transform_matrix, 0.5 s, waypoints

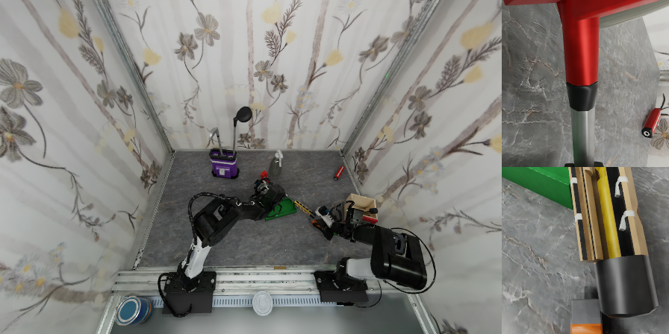R 242 -263 19, 50 57 -65, 74 -68 -3, 17. L 391 -88 82, 74 -45 -50, 27 -48 83, 10. Camera -112 73 897, 63 -2 -78, -1 -100 1
right matrix: 0.457 0.737 0.498 0.242 0.467 -0.676 0.571 -0.263 0.757 -0.029 -0.652 0.019; gripper: 0.017
left matrix: 0.620 0.269 0.737 0.391 0.748 -0.485 -0.453 -0.088 0.236 0.832 -0.501 0.082; gripper: 0.010

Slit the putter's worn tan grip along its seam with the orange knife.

right matrix: 0.434 0.740 0.515 0.246 0.473 -0.673 0.568 -0.263 0.767 -0.003 -0.642 0.018; gripper: 0.000
left matrix: 0.624 0.250 0.740 0.391 0.764 -0.397 -0.509 -0.104 0.166 0.883 -0.439 0.097; gripper: 0.000
